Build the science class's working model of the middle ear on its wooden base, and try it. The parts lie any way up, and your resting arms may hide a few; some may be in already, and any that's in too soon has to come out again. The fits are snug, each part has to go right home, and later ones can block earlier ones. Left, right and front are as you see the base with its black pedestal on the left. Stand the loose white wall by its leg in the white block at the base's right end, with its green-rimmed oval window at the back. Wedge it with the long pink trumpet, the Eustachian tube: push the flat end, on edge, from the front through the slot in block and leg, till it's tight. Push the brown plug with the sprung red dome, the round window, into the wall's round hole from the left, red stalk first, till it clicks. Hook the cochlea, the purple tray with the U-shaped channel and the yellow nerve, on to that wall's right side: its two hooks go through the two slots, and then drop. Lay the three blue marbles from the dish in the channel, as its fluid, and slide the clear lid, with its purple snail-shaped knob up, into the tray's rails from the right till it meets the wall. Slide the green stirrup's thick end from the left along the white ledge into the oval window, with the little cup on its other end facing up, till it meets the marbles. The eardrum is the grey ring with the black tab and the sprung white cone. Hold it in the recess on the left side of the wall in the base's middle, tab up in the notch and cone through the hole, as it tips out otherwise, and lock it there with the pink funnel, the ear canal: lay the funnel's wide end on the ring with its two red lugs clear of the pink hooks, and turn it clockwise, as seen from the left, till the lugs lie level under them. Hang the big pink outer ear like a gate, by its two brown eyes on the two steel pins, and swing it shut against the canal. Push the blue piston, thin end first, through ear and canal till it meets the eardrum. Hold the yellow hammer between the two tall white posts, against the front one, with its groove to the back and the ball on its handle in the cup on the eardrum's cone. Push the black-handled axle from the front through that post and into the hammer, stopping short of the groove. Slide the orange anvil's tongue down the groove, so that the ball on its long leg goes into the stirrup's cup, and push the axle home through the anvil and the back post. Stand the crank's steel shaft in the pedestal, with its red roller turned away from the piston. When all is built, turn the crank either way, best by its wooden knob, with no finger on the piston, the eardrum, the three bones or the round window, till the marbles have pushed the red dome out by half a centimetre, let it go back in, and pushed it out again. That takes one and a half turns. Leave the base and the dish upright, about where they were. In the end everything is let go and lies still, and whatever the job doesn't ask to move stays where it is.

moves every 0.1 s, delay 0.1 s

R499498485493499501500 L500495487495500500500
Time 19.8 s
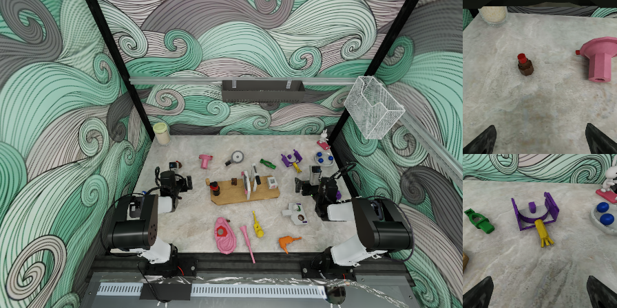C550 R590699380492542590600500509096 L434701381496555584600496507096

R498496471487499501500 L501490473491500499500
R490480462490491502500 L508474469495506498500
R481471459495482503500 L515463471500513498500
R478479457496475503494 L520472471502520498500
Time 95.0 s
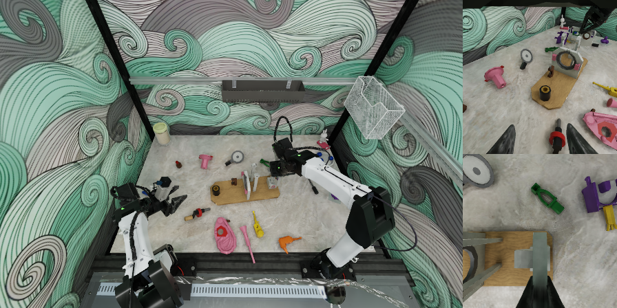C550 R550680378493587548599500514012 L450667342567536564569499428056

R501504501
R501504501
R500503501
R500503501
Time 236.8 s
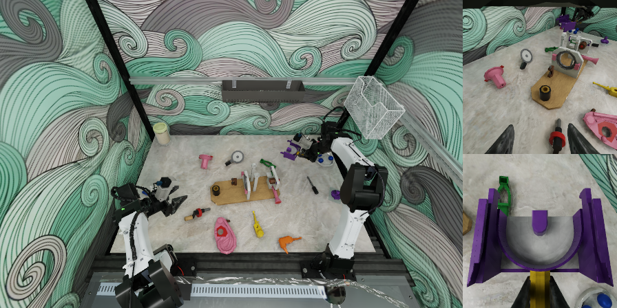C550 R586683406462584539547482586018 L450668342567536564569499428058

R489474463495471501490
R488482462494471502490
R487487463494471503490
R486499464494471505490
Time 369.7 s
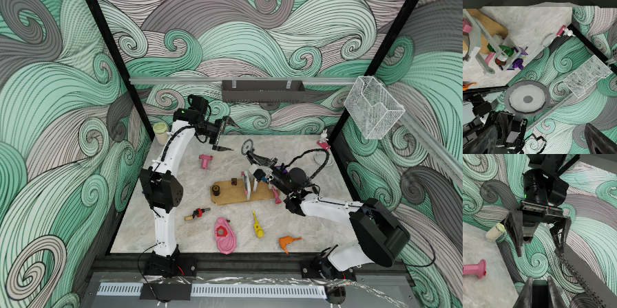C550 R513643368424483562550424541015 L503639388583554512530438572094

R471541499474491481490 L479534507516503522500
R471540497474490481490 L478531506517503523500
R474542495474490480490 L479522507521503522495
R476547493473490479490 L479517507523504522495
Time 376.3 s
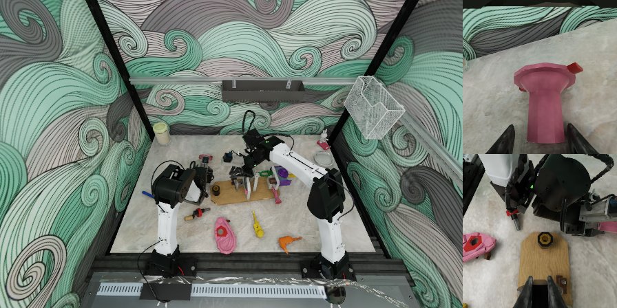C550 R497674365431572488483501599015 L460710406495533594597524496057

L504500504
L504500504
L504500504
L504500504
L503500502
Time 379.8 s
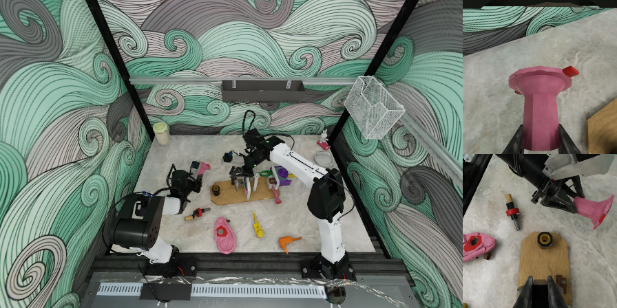C550 R497674365431572488483500599016 L458693380531543585592510462035

L504484462498516495490
L502483454497516495490
L504484462498514495490
L506485462499515495490
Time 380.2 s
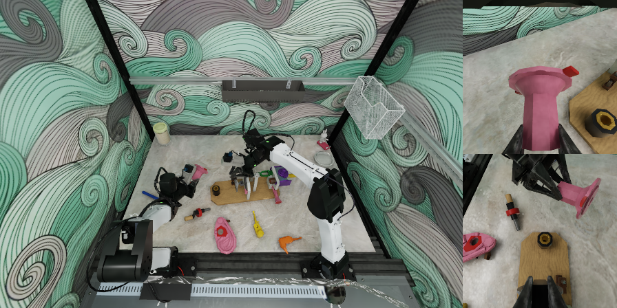C550 R497674365431572488483500599016 L456686370541542581588506452035

L505488459498516495490
L503485454498517495490
L505485461499516496490
L504478453500519495490
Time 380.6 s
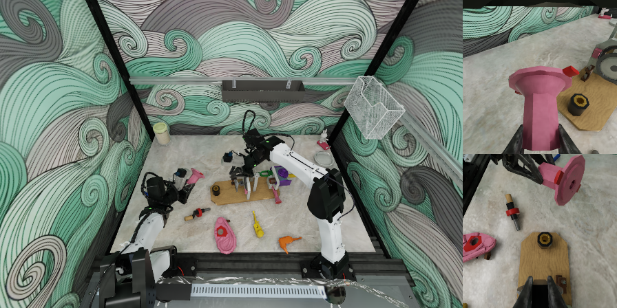C550 R497674365431572488483500599016 L453681359550541576583502444035

L501468445501521494490
L496459449504519495490
L500459456505519495490
L511476467503517494490
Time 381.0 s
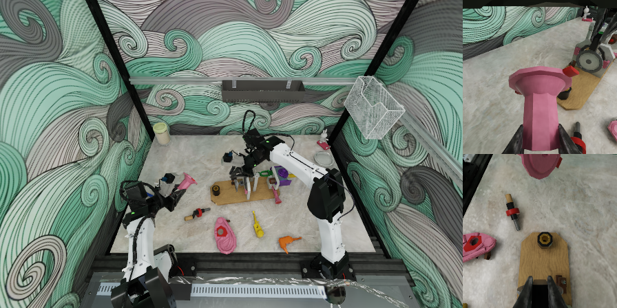C550 R497674365431572488483500599016 L446670348557540572577504437035

L516489476501513493490
L518496483501510493490
L515493489502507494490
L511492494503505495490
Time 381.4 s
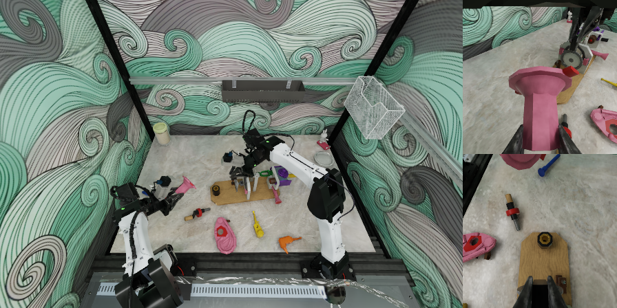C550 R497674365431572488483500599016 L448670344564540566572500431035

L509491495503504495490
L507492497503503496490
L505494498502502497490
L503496499
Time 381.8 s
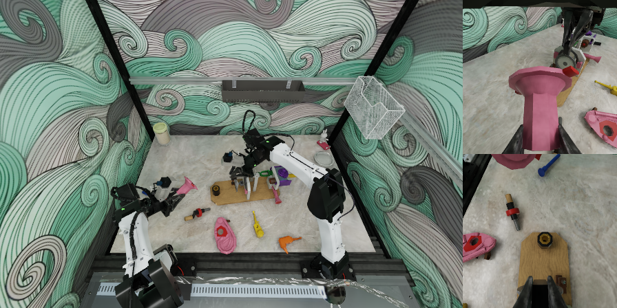C550 R497674365431572488483500599016 L450668343567536565570499428035

hold
hold
hold
hold
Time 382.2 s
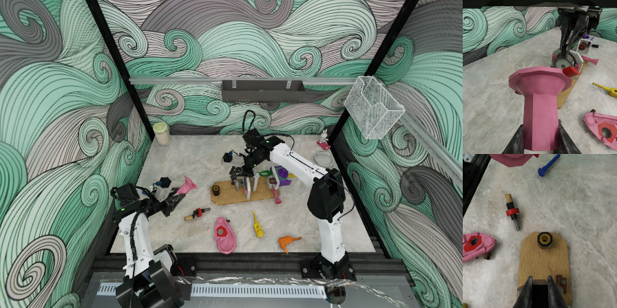C550 R497674366431572488484500599016 L450668342568535565569499428035

R507502502
R513504504500501501490
R513504503
R513506503
R508506502
R506507501
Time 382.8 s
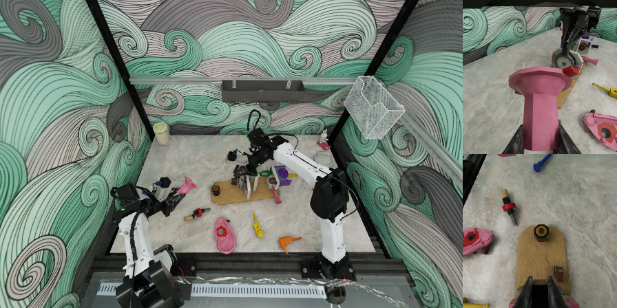C550 R502675368431572491487500599016 L450668342568535565570499428035

R505507500
R505506500
R505507499
R506508499498498502490
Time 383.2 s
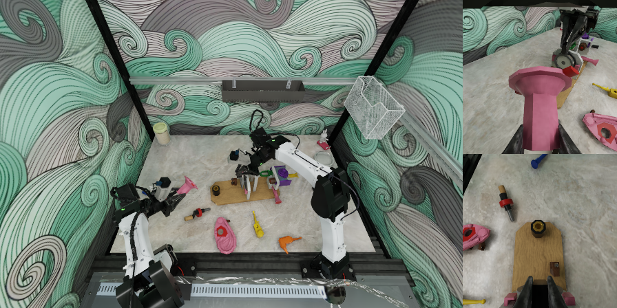C550 R504676370431572492487499599016 L450668342568535565570498428035

R505508498498498502490
R502506497498498502490
R500504497499498502490
R499503497499498502490
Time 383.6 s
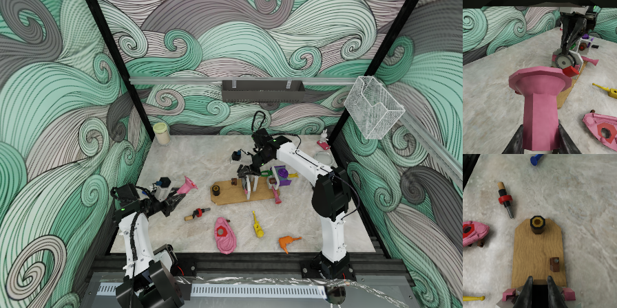C550 R506677370431572491487500599016 L450668342568535565570498428035

R499503497499498502490
R499502497499498502490
R499502497499498502490
R499502497
R499501497
R499501498
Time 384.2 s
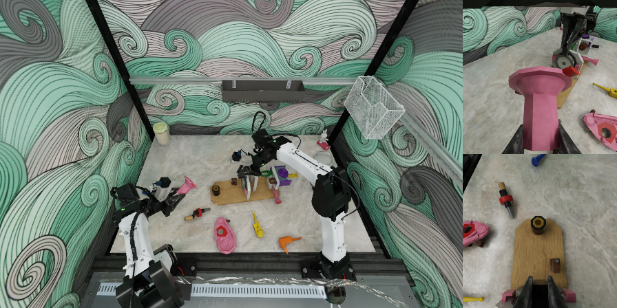C550 R506678370430571490486500599016 L450668342567535565570499428035

hold
hold
hold
hold
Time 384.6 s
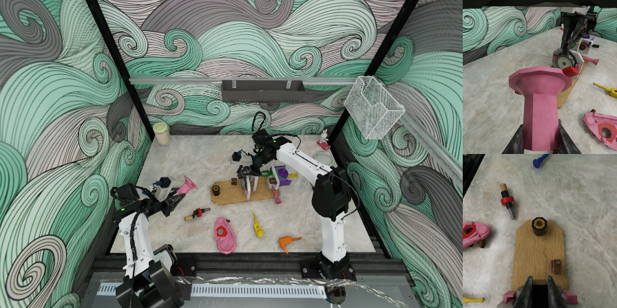C550 R506678370430570489485500599016 L450668342567536565570499428035

R503501500
R505501500
R508502501
R509501501
R509500500501500499490
R508498499
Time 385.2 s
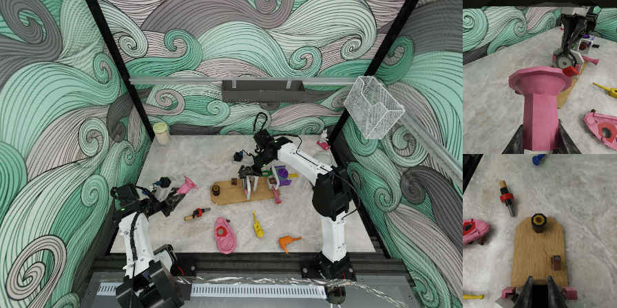C550 R508679370430571490486501599016 L450668342567536565570499428035

R508497499
R509497500
R507499499
R507500499
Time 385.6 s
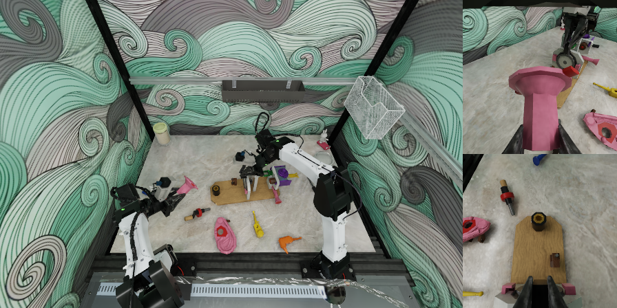C550 R509678370429570490485499599016 L450668342567536565570499428035

R507500499499502497490
R507500500499502497490
R507500500499502497490
R507500500499502497490
R506500500499502497490
R506500500499502498490
R506500500499502498490
R505500501
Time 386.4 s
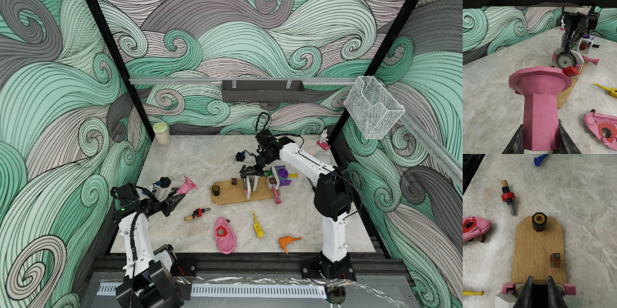C550 R509677370429570489485499599016 L450668342567536565570499428035

R503504502
R501505502
R501505502
R501505502
R501505502
R501505502
R501505501
R500504501
R500504501
R500504501
R500504501
R500504501
R500504501
R500504501
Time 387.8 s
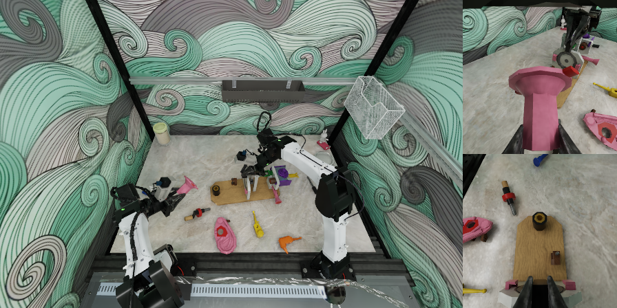C550 R510677370429570490486500599016 L450668342567536565570499428035

R500503501
R500503501
R500503500
R500503501
R500503501 L506503513504502506490
R500503501 L513506526507504511490
R500503501 L512507526506504510490
R500502500 L514512525504504509490
R500502500 L518517523503505508490
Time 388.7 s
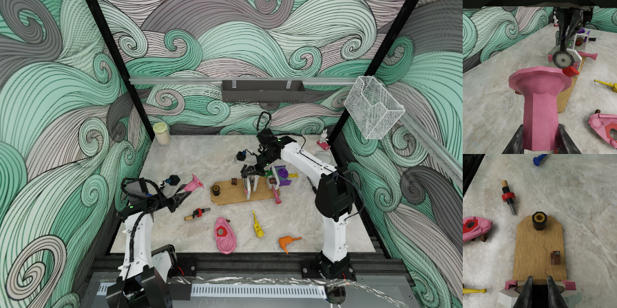C550 R510677370429570490486500599016 L456669347570538561563508423035

R500502500 L528522521502510509490
R500502500 L531525519500510508490
R500502500 L530525519499510508490
R501502500 L531524518499510508490
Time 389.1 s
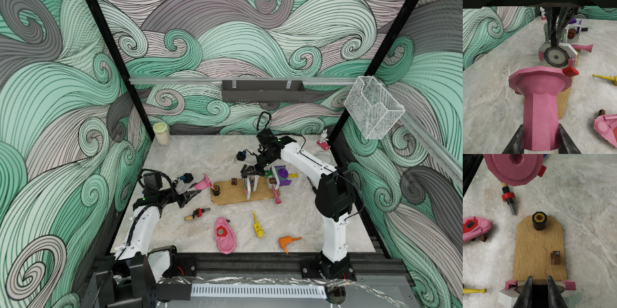C550 R510677370429570490486500599016 L466675351575543550551512415035

R501502500 L531523519499510508490
R500502500 L531519521501511508490
R500502500 L529514523503511508490
R500502500 L530513525505511509490
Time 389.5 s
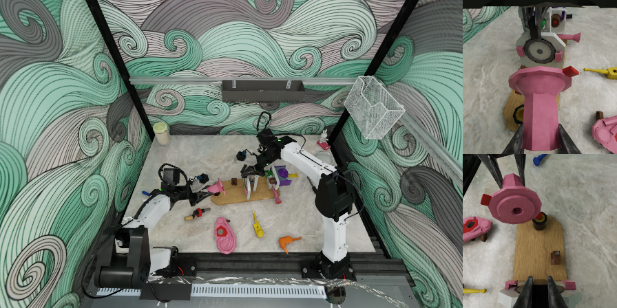C550 R510677370429570490486500599016 L479685355578552534535508407035

R500502500 L531514526506512509490
R501502500 L522510521507509507490
R500502500 L518509519506507507490
R500502500 L517509517506507507490
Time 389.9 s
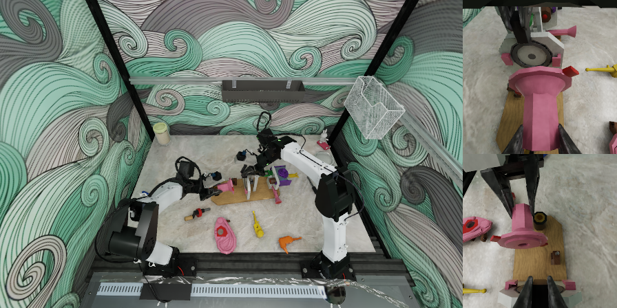C550 R510677370429570490486500599016 L487690359578557525523511403035

L519510519505507506490
L519513517504507505490
L510510512503504504490
L508508513504502503490
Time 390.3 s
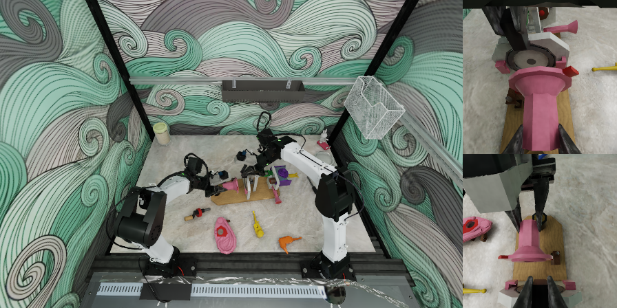C550 R510677370429570490486500599016 L493693363578560521516514402035

L508506514504500502490
L510508515503500501490
L509508515503500501490
L505506515503499501490
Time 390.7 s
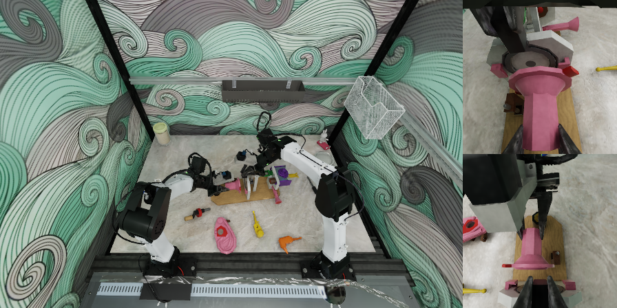C550 R510677370429570490486500599016 L496695365577561520513515402035

L506502512503499500490
L509500510
L511500508
L511501508
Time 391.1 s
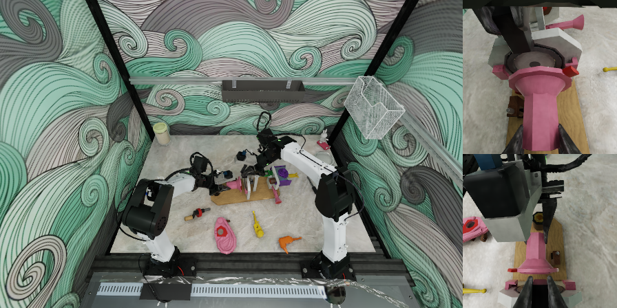C550 R510677370429570490486500599016 L497696366577560520513516402035

L507501508
L504501508
L502502508
L502502507
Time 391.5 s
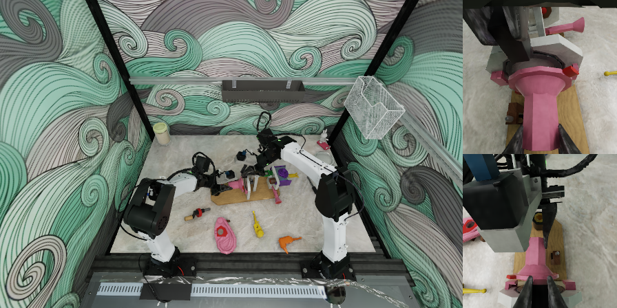C550 R510677370429570490486500599016 L499696367577560521513517402035

L502501506
L501500503
L501499502
hold
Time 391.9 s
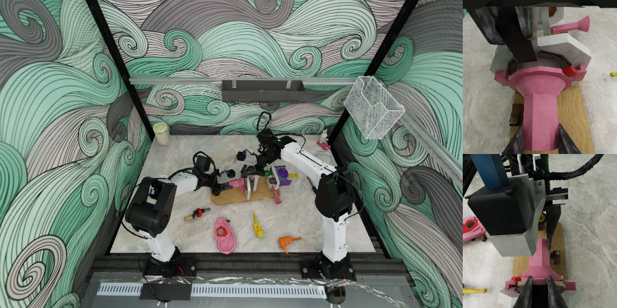C550 R510677370429570490486500599016 L499696368577560522514517403035

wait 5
R501502500
R501503500
R501504500
R501504500
R501505500
R501505500
R501504500
R501504500
R501505500
R501505500
R501504500
R501504500
R501504500
R501505500
R501505500
R502505500
R501504500
R501505500 L502500500
R501505500 L503500500
R501504500 L504499500
R501505500 L503499500
